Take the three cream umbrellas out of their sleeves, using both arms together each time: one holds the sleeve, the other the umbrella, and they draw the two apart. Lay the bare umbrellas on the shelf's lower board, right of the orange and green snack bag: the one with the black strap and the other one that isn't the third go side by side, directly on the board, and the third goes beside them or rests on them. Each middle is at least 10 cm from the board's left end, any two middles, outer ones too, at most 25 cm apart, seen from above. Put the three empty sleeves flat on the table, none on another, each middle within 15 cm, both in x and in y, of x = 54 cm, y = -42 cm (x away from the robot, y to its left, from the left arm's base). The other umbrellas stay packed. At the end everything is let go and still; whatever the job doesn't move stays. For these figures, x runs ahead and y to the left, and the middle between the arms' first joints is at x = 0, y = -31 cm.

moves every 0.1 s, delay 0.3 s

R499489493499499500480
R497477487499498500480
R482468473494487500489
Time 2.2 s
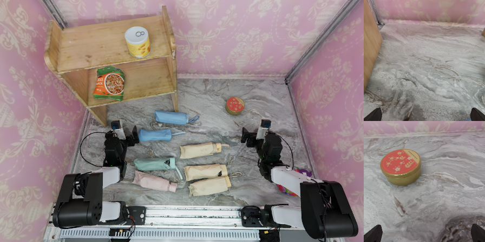C564 R588707340498550587600508498094 L436705342491538592599496511094

R467467462488476499500
R451486457479465497500
R440504456473458495500
R435522452468454492500
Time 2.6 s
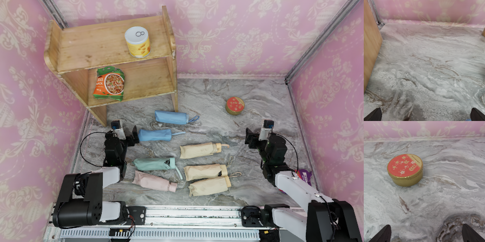C564 R586697335493550586600507504074 L436705342491538592599496511094

R435526448468453489500
R437521447472452487500
R439515448475452486500
R442512448478453484500
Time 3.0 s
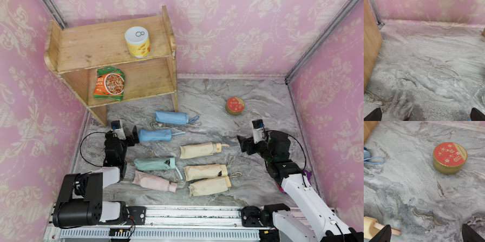C564 R567697324466570563590507542074 L436705342491538592599496511094

R445510449480453482500
R448509449483454480500
R452508450485455478500
R456508451488456476500
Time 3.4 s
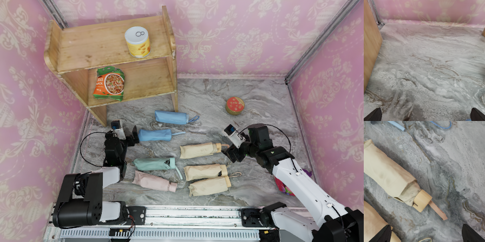C564 R547701311457587525562508578074 L436705342491538592599496511094

R459508453491457474500
R471506460494464477500
R481505467496470480500
R498502479497482485500
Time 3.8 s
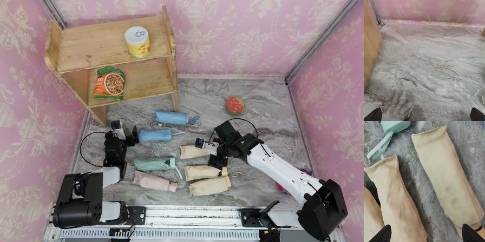C564 R527704299471596497520509598074 L436705342491538592599496511094

R506500487497491490500
R510499491497496493500
R508497493497498495500
R506497494497498497500
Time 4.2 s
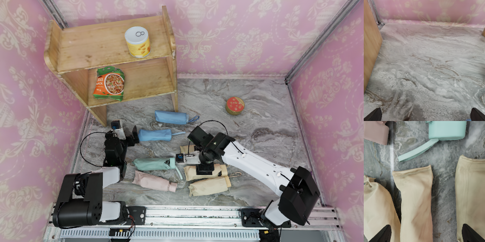C564 R521705293486599491498509600074 L436705342491538592599496511094

R504497494497498498500
R503498495498499498500
R502499496
R500499497
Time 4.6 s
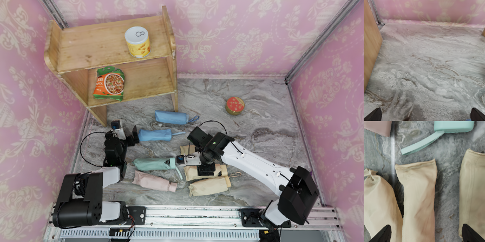C564 R523705292489599490496510599074 L436705342491538592599496511094

hold
hold
hold
hold
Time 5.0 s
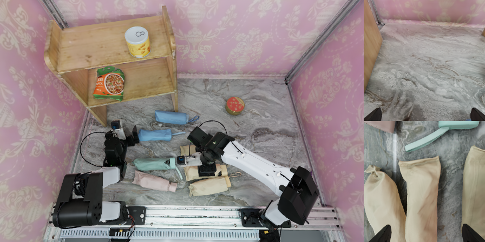C564 R523705291490599488496511599074 L436705342491538592599496511094

hold
R498510499499501501493
R496518498499501501493
R494531497
R494541494
R494540494
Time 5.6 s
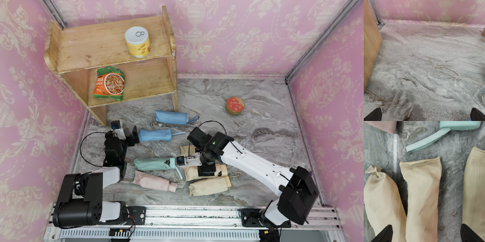C564 R522706291490599489496511599068 L436705342491538592599496511094

R493533497
R492526499501502503500
R493524499501502503500
R496518498
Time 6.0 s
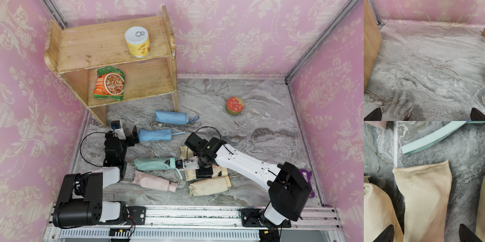C564 R522717289492599487496513599068 L436705342491538592599496511094

R498512498
R499506498
R501505497
R502504497
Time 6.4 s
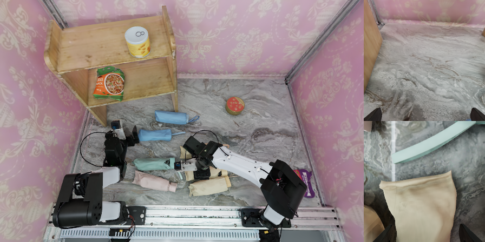C564 R520722289490599488496511599068 L436705342491538592599496511094

R501502497
hold
hold
hold
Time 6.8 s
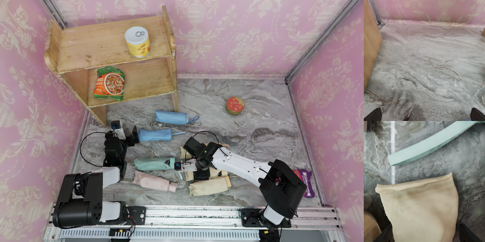C564 R520723289490599488497512599068 L436705342491538592599496511094

hold
hold
R501499500500500500460
R501499500500500500460
R501499501500500500477
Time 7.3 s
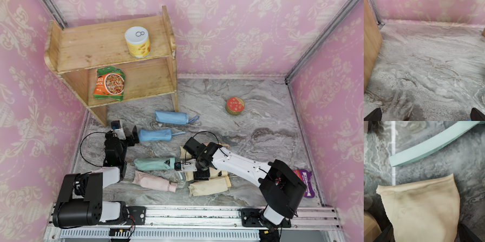C564 R520723289489599488497512599068 L436705342491538592599496511094

R501499501500500500480
R501499501500500500481
R501499501500500500481
R503486501
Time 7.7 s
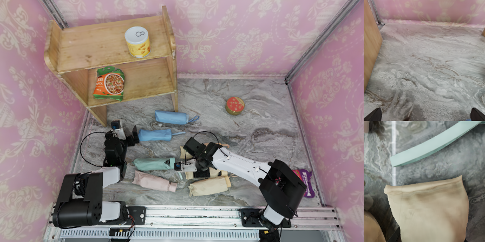C564 R520723288489599488497512599045 L436705342491538592599496511094

R505473502
R507447504
R506422507
R506412514503510502490 L502489493500500500482
R511416516502520501490 L503477487499501500482
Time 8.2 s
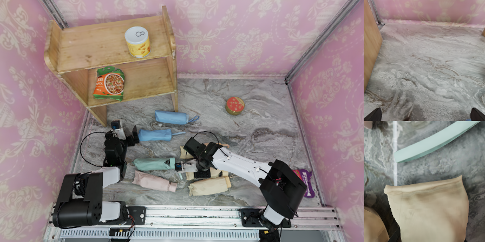C564 R521721287492599485497515599045 L436705342491538592599496511094

R516446514500533497490 L514461471498504500490
R518471516498543495490 L524455458494507501500
R515487518499550495490 L540468446487512502500
R511489524502554497490 L547487441480514503500
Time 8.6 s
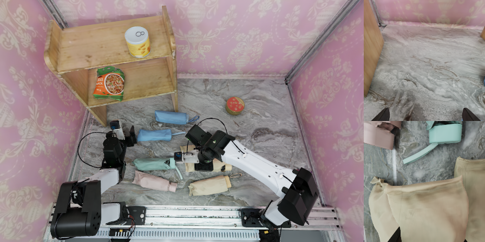C564 R520696293485598491510511599045 L436697339491536593599496511076

R507487528505556498490 L549501438474514505500
R505486531506557499490 L547507436472513506500
R504485533507557499490 L543503435474512508500
R503485536508558500490 L538498436477510509500
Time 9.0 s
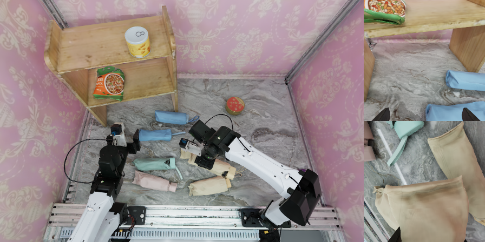C564 R523696297489599493555512583045 L453679323508537593600497492076

R503487536507558499490 L534493437480508511500
R505492535505558498490 L531490440482507512500
R506493533504558497490 L529488443484505513500
R508493532504558496490 L526486447486503513500
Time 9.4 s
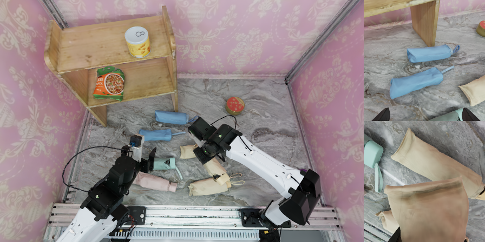C564 R523693304489599503589508544045 L474673303527554580595498469076

R509492531504558496490 L530493452489502513500
R510492530504558496490 L533500457491501511500
R511493525503550496490 L526513474495498509500
R511493520503542496490 L519520488498495505500
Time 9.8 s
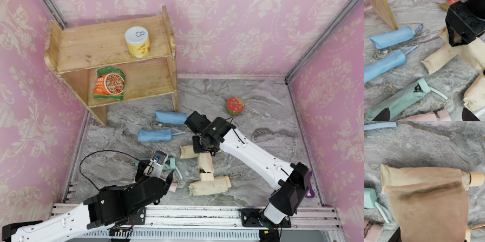C564 R524693313496600507600505492045 L492667282534569564587502451076

R511493513503528496490 L505512500501494501500
R509493509503517497490 L500503503502495499500
R508494507503509497490 L498500503503497500500
R507494508503506498490 L497499503503498500500
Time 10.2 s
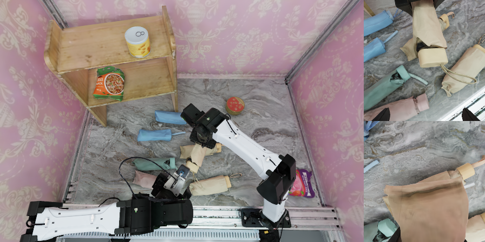C564 R525693319502600508588502452045 L502674274528576559586507450076

R505494509504504498490 L497500503503498501500
R505494510504503498490 L497500503503498501500
R504495509503502499490 L497500502502498501500
R503498506 L497501502
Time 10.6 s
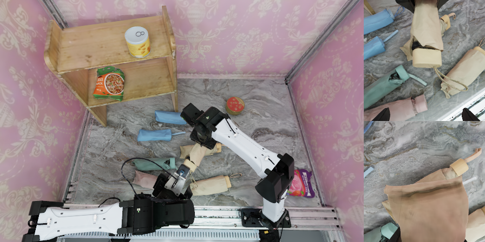C564 R526692319503600507585501447045 L502673275528575559587506451076

R502500502 L497501501
L498502500
L498502500
L498502500
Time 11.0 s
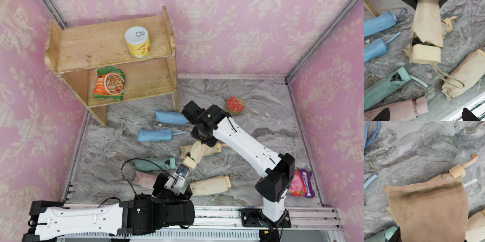C564 R527691321505599510584502445045 L501673275528574561588506452076

L498501500
hold
hold
hold
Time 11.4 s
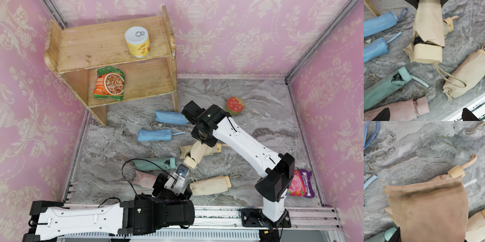C564 R527691321505599510584502445045 L501673275527574561588507453076

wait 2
L506502508
L512505517499502500500
L523513531498503500500
L532521540497505499500
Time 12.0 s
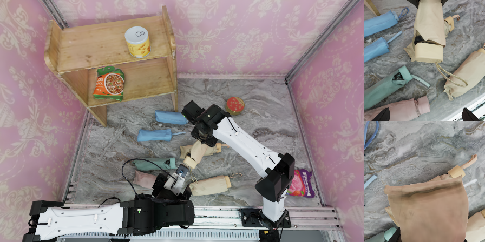C564 R527691321505599510584502445045 L501674275526574561588508453076

L534529534498506498500
L532531526499508496500
L527525516500507494500
L524518514500506493500
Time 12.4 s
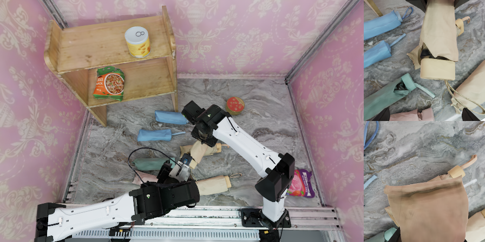C564 R527691321505599510584502445045 L505681288520577560589511456076

L518511509500504494500
L513506505500504496500
L510501501500503497500
L508499501500502497500
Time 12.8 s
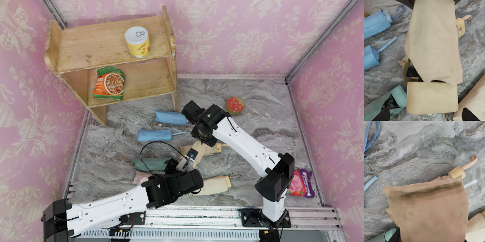C564 R527691322505599511583502445045 L510689292525577559587509452076

L507499501500502497500
L507499501500502497500
L505500501
L503500501
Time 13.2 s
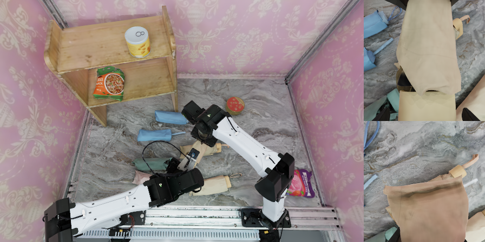C564 R527691321504599510583502445045 L511689292526576559587508451076

hold
hold
hold
hold
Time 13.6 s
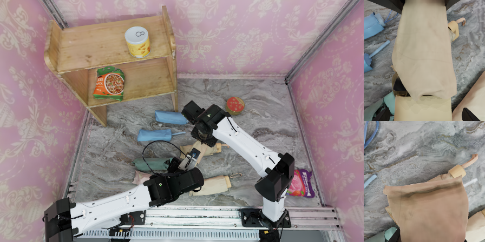C564 R527691321504599510583502445045 L512689292529576558586506450076

hold
L499501500500500501460
L499501500500500501460
L499500500500500501480
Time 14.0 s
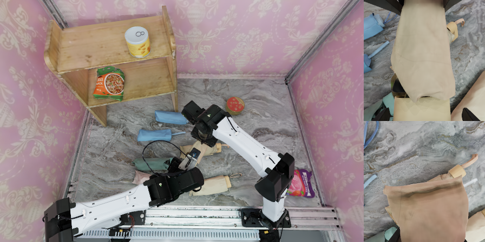C564 R527691321504599510583502445045 L512689292529576558586506450076

L500501498499500501485
L500501498499500501485
L500500499499500500485
R503501508 L498500495
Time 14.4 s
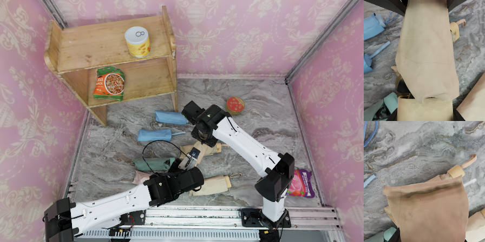C564 R527691321505599509584501445045 L512689293529576559586506450051

R507502515 L496500491
R515504528 L491500484
R522506540 L485500477
R525506550503499499490 L479499472499500502490
R524505555507498498490 L477497471
R523503556510497496490 L478496472498498501490
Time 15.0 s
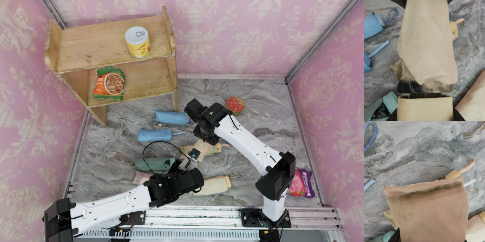C564 R532692326506599509583500444045 L511690290529576558586506449051

R524502558513497494490 L479495472498497501490
R525501561515498493490 L479495474498497501490
R526502559515498492490 L480493477499496500490
R521503549513498492490 L482491485500494498490
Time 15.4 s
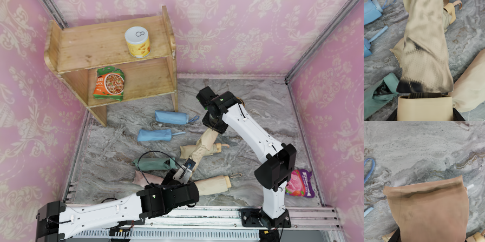C564 R542693340508599513583500444045 L505690280527579555585508447051

R517504541511498493490 L484489490501494497490
R511503532508498494490 L488489497503494496490
R507502525507498496490 L492488500504494496490
R504502519505499497490 L495488504504495495490
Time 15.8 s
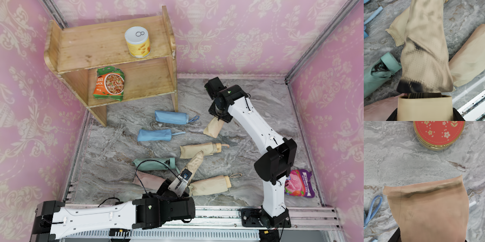C564 R550693353514596524583502445045 L501692271524583550583509446051

R503503514503500498490 L497489506505495495490
R502504511502500498490 L498488507505496495490
R501504510 L499488507505496495490
R502505509 L499488507506496495490
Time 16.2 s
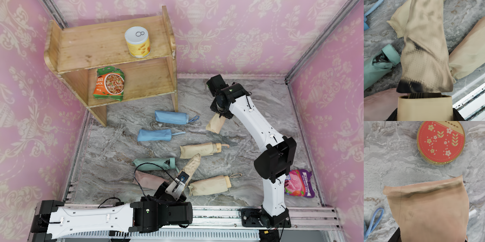C564 R551693357516595528584502446045 L499692269523584549584508447051

R502505509 L499488507506496495490
R502504508 L499489507505497496490
R501502506 L500493506504497497490
R500499504 L500496504
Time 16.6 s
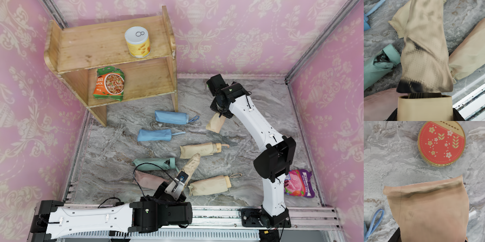C564 R551693358516595528584501446045 L499690270524583551585507448051

R499498502 L501498502
hold
hold
L502500499
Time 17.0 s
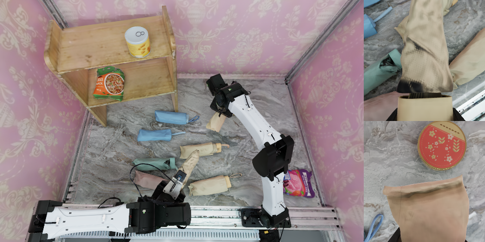C564 R552694360517594529584501446045 L498689271524580555587507451051

L502500499
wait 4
R501502498500493501490 L501492510499495498490
R503503498499486502490 L501484520498490495490
R506505496497474503490 L500469539498480490490
R507497496498464506490 L500457552497472486490
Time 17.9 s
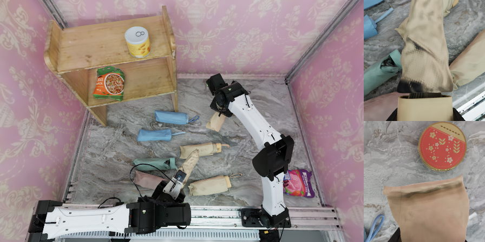C564 R552694360517594530585501447045 L498689271525580555587507451051

R505490497499457508490 L499452558497468485490
R501488498500452509490 L498453558498467485490
R498491498499449508490 L497456556499468485490
R497496496498448507490 L495457556500467485490
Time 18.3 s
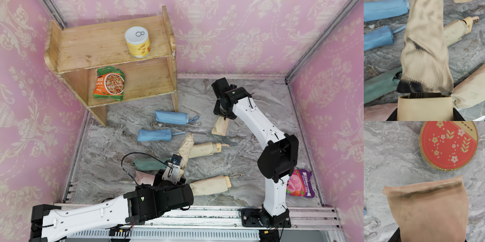C564 R556701357509597524596498471044 L499676288519577561597495477051

R497498493497447506490 L494464547501471487490
R498498490496447505490 L493470539501475490490
R499500488495446504490 L492484521500485495490
R499502487494446503490 L492494510499491499490
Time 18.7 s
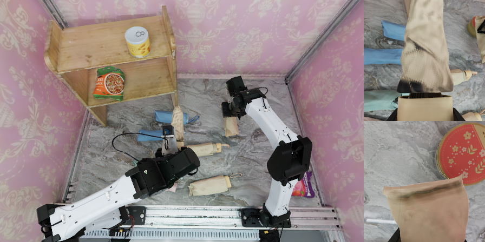C564 R559701357494598521599503516044 L500661308509574567597478511051

R499506487493447502490 L492499502499496501490
R500509484491447501490 L494500501
R501509482491447500490 L495499502
R503508481491448500490 L496498502
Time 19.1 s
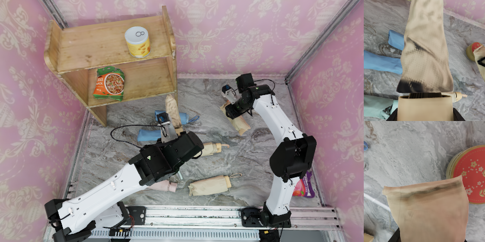C564 R562701356486598512580504560044 L499657312505573568594473522051

R503506480492455501490 L496498502
R502504479492462501490 L497498502
R499502481493475502490 L498499502
R497499484494485503490
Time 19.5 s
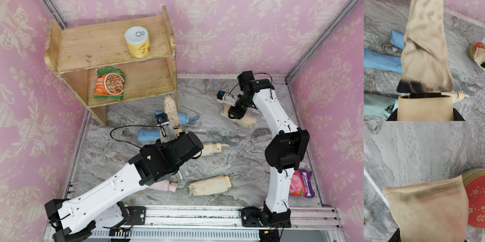C564 R565705355488599500543505590044 L498657312504573568594474523051

R497499487495492503490
R496499489495496503490
R496499490495498504490
R496500491495499504490
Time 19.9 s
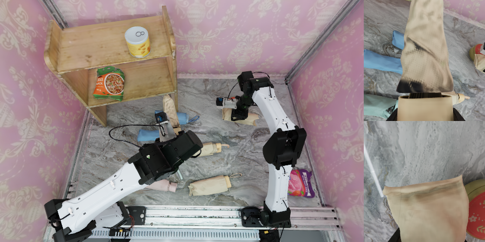C564 R566705352490599495525508597044 L497657313503573568593474524051

R496500492496500503490
R497500494497500503490
R498499497
R499500498
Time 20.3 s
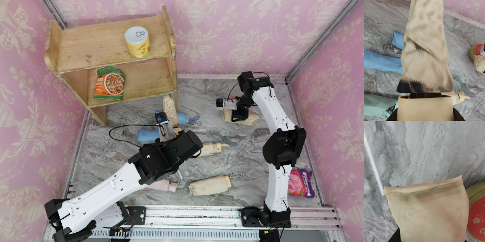C564 R565705350488599492523511597044 L497657313503573568593474524051

hold
hold
hold
hold
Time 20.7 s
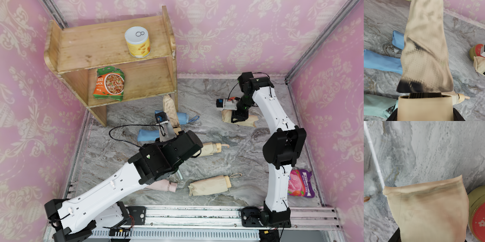C564 R565705350486599490523513597044 L497657313503573568594474524051

R501508501 L498501512
R501516501 L495502524501501500490
R501527501 L491504547
R501534502501500499490 L492506561502505498490
R500531505 L494508570502507497490
